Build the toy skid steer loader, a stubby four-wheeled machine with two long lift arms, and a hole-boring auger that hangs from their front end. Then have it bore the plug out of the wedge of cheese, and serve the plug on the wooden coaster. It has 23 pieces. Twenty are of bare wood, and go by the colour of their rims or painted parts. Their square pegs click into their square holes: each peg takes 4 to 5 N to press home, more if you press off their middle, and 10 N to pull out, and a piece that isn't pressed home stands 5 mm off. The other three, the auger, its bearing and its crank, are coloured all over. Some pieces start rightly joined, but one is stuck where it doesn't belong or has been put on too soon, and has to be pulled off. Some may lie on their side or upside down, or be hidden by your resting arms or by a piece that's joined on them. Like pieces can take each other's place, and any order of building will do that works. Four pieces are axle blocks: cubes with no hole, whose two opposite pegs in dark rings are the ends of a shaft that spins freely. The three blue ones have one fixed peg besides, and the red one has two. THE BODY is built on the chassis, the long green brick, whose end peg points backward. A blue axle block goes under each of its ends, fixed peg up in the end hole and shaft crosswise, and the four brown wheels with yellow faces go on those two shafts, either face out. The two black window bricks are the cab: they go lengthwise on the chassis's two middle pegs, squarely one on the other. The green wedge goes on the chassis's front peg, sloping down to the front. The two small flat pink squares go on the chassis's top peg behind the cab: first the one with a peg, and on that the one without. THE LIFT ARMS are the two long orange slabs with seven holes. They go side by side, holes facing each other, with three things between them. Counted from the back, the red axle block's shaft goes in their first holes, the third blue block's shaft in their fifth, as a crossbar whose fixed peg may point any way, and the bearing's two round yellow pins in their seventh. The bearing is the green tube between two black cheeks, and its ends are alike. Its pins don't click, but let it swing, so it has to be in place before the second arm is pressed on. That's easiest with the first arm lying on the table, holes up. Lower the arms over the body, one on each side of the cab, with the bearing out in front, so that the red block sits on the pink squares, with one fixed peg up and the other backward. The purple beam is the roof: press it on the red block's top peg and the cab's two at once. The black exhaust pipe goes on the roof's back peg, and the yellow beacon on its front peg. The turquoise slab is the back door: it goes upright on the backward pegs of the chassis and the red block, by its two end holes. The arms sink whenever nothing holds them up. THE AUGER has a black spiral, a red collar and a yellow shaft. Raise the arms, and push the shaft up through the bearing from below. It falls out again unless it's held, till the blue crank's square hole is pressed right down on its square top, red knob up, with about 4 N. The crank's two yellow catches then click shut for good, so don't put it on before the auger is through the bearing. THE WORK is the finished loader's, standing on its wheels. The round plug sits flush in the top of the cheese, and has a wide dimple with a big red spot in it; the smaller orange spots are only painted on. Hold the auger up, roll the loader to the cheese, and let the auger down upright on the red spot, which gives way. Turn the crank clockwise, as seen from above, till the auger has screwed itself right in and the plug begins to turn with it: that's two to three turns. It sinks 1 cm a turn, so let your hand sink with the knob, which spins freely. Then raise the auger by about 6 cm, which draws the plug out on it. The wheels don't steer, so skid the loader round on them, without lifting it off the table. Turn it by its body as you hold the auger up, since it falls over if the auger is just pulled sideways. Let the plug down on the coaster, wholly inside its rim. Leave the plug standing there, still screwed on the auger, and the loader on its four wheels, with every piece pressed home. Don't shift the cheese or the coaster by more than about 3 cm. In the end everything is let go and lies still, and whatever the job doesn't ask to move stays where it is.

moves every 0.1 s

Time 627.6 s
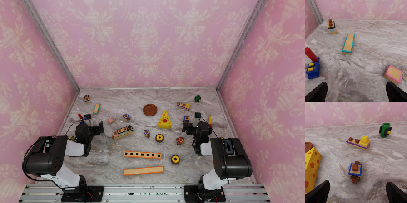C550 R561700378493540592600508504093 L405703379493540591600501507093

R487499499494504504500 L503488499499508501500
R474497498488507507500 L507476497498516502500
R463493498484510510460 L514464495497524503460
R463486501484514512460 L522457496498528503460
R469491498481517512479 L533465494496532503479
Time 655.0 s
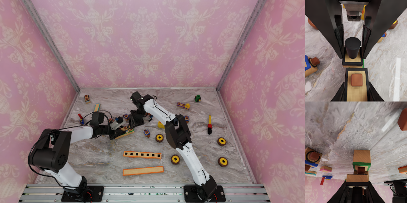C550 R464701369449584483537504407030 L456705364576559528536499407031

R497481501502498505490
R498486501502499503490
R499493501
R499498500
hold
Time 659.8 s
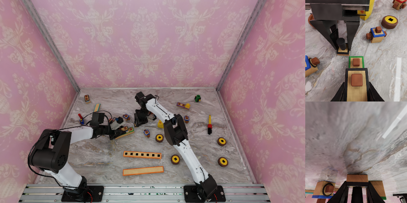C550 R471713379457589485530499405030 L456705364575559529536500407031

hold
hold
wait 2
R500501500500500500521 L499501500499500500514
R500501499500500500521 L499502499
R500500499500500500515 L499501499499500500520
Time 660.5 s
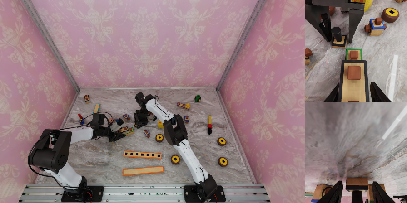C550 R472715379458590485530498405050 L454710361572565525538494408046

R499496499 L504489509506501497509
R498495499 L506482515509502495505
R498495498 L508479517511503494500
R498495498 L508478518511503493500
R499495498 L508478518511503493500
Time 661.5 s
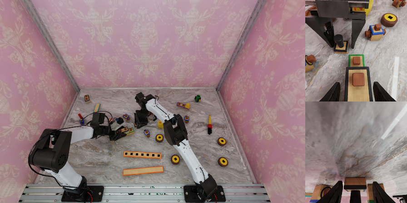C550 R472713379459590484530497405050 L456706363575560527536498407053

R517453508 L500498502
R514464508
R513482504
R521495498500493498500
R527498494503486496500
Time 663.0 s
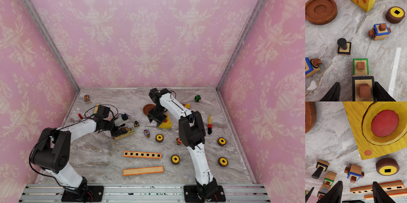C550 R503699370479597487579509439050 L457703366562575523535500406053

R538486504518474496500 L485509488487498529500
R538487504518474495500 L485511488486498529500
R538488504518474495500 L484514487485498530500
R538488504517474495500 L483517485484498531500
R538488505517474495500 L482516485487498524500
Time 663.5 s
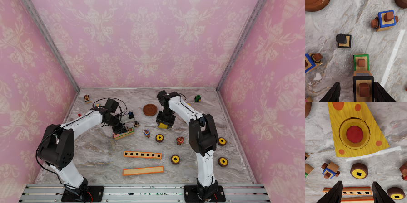C550 R517697365486599494594511467050 L457701366539591516535501406053

R538488506518474495500 L483515486490497518500
R538489505518474494500 L483514486492497512500
R538489504517474494500 L488512489494498509500
R535489506517476494500 L491510492495499507500
R531490507515478495500 L493509493496499506500
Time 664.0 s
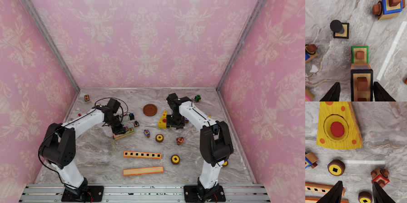C550 R530695361491599505600509498050 L454703364530595511536500407053

R526491508514481495500 L494508494497499505500
R517492510511487497500 L497505496498500503500
R515493510510489497500 L499503498
R514492510509491498500 L500502499
R515493508508492498500
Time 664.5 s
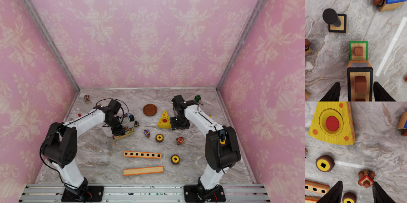C550 R536695360493599511599506515050 L453705363526596509537499407053

R515491508508493498500
R511492509508494498500
R511492509507495498500
R511492508507495498500
R511492509507496498500
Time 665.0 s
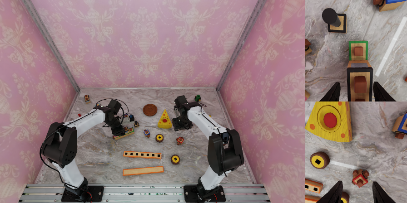C550 R539694360493599514597504522050 L453705363526596509537499407053

R510493508506497498500
R508492509506498499500
R507493509506499499500
R506493509505500499500
R505493509505500499500
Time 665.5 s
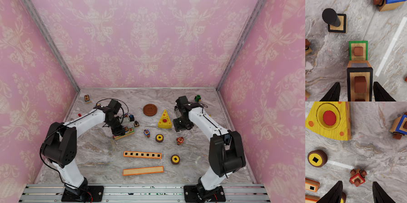C550 R540694359493599515597503525050 L453705363526596509537499407053

R505493510505500500500
R505493510505501500500
R504494509504501500500
R502495506503500500500
R500496504
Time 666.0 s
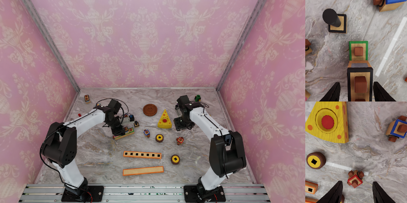C550 R542693361494598518597502525050 L453705363526596509537499407053

R500496503
R500497503
R500497503
R499497502
R499498502
hold
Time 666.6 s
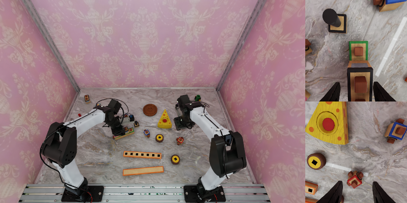C550 R542692362494598519597501525050 L453705363526596509537499407053

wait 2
L501501499
L502502498501499499500
L502508498
L501513498
L499517496
L498518495
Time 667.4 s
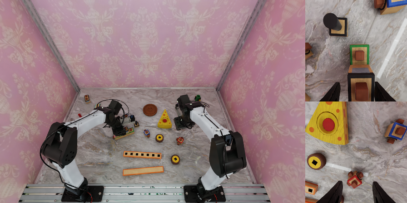C550 R542692362494598519597501525050 L454706364527596512536501407053

L498517495
L497518495
L497519494
L497519494
L497518493
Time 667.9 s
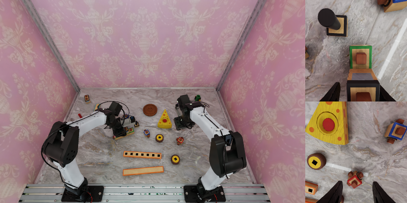C550 R542692362494598519597501525050 L454710364527595512536501407053

L497514494
L497512494
L497510494
L497510493
L497510492
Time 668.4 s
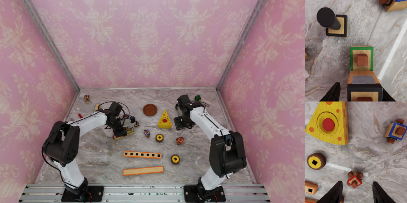C550 R542692362494598519597501525050 L454710364528595512536502407053

L496510492497499501500
L497509493
L498506496
L499502499
hold
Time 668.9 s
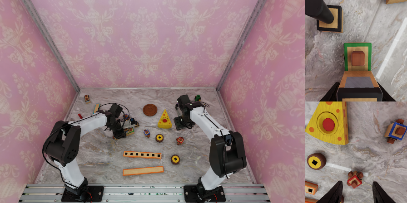C550 R542692362494598519597501525050 L453713362527596510537500407053

hold
hold
L499500500500500500468
L500500500500500500468
L500500500500500500483
L500499500501500500491
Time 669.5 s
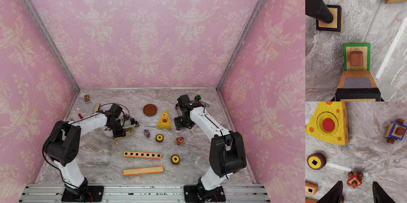C550 R542692362494598519597501525050 L453713362527596510537499407031

L500499500501500500491
L500499500501500500491
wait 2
L500485500
L499470500
L494463490500496500490
L490456482501493500490
L486452478502490500490
L482456473501488500490
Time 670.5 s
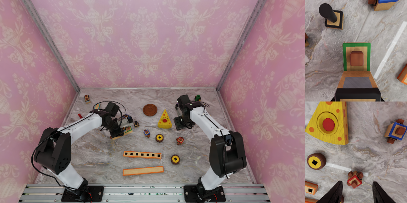C550 R542692362494598519597501525050 L452702357528595513542500409031

L484463483499487502490
L488466495498486503490
L496474516498486503490
L504477533500486502490
L510487543501486502490
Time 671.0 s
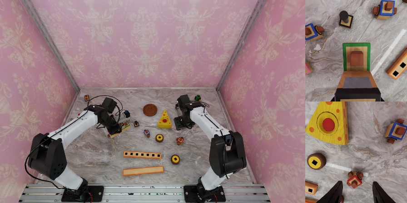C550 R542692362494598519597501525050 L451692360526595516556499417031

L511496543499486502490
L511500541500486502490
L513498542501486502490
L514498543502486502490
L515499545502486501490
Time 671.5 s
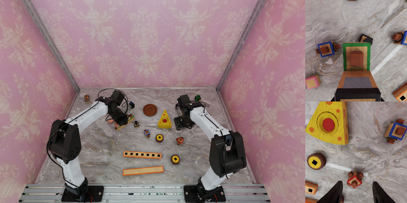C550 R542692362494598519597501525050 L457695375523596517568497427031

L509497532502489501490
L506499528502490502490
L506498526502491502490
L508497529503491502490
L506497522502493502490
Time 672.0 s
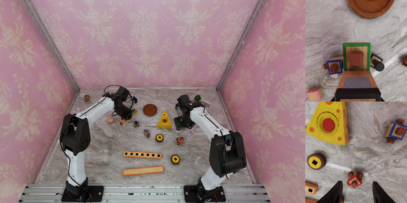C550 R542692362494598519597501525050 L461698385521596520576497435031

L503497517502494502490
L503496516502495502490
L503495517502495502490
L503496517502496502490
L502495513502497502490
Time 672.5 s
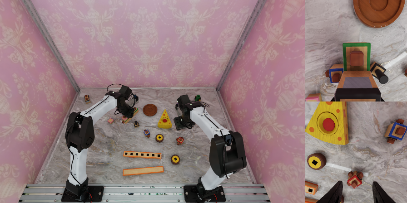C550 R542692362494598519597501525050 L463700389520596521579497439031

L501495512502497502490
L502495512502497502490
L502495513502497502490
L502495512502497502490
L501495510502498502490
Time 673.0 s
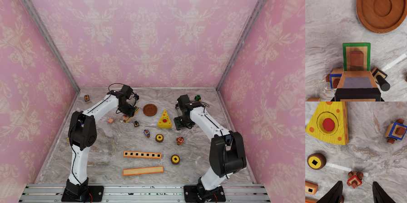C550 R542692362494598519597501525050 L464701392519596521581497441031

L499494508502498502490
L499493506502499503490
L499492506502499503490
L499492507502499502490
L499493506502499502490
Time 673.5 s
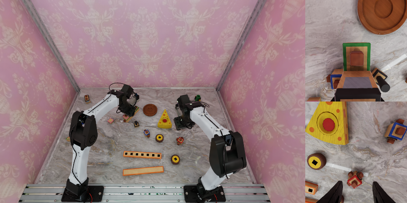C550 R542692362494598519597501525050 L464700393518596521581498442031

L498495505
L498497502
hold
hold
hold
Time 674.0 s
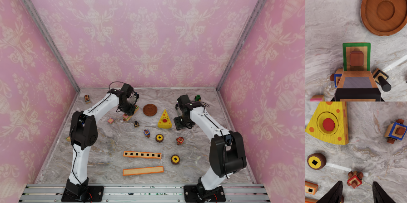C550 R542692362494598519597501525050 L464699393517596522582499442031

hold
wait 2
L497500510
L494500517
L492500519
L490501515
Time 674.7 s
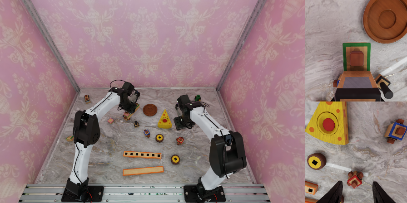C550 R542692362494598519597501525050 L465699398517596524582500442031

L487502512
L489501511
L491501509
L492501507
L493501505
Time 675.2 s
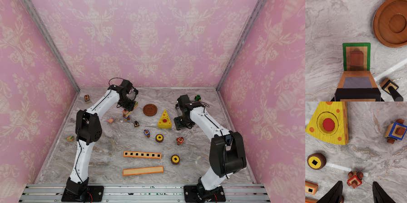C550 R542692362494598519597501525050 L462699403516596524582501443031

L494501503
L496501500
L497504499
L498506499
L498507500
L497507500
L497507500
L498507500
L498507500
L498507500
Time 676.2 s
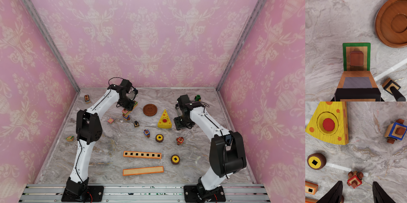C550 R542692362494598519597501525050 L461699403516596523582501443031

L498507500
L498506500
L498503500
hold
hold
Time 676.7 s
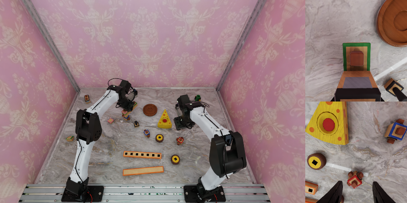C550 R542692362494598519597501525050 L460701403517596522581499442031

hold
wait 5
L500500499
L500502499
hold
L500500501
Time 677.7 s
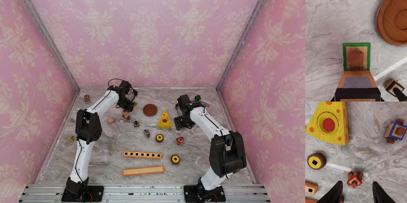C550 R542692362494598519597501525050 L460702403517596522581499442031

L500501501
L500503501
L500507500
L500509500
L500512499499500501490
L499515499
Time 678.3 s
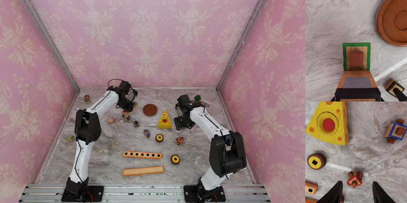C550 R542692362493598519597501525050 L460702403517596523581499442031

L499518499
L498521499497499501490
L499521499497499501490
L499522498496500501490
L499521498497500501490
L499521498497500501490
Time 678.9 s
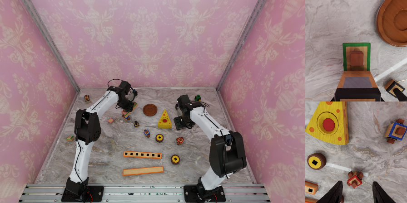C550 R542692362493598519597501525050 L460702403517596523581499442031

L500521498497500501490
L500522498496500502490
L500522498496500502490
L499521499496500502490
L498522499496499502490
L498521499496499502490
L499521499496499502490
L499521499496500502490
L499521499496500502490
L498521499496499502490
L499521499496499501490
L500500500500500500490
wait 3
L500498500
L500495501
L500495501
L500495501
L500495500
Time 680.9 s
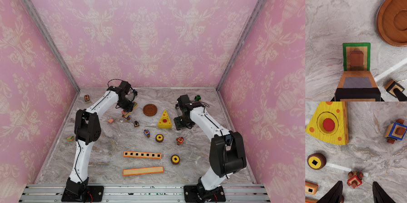C550 R542692362493598519597501525050 L461702403517596523581499442031

L500495500
L500495500
L500495500
L500495500
L500495501
L500495501
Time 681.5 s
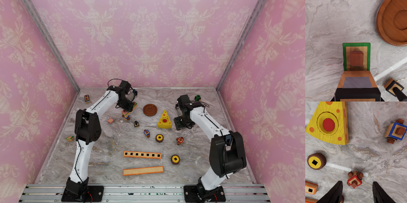C550 R542692362493598519597501525050 L460701403517596523581499442031

L500496501
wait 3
L500499501
hold
L500500501
L500502500
L500502500
L500503500
L500504500
L500506500
L500506500
L500506500
L500504500
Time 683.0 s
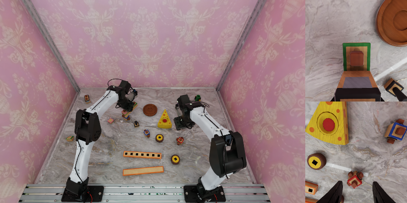C550 R542692362493598519597501525050 L460701403517596523581499442031

L500504500
L500504500
L500504500
L500502500
hold
hold
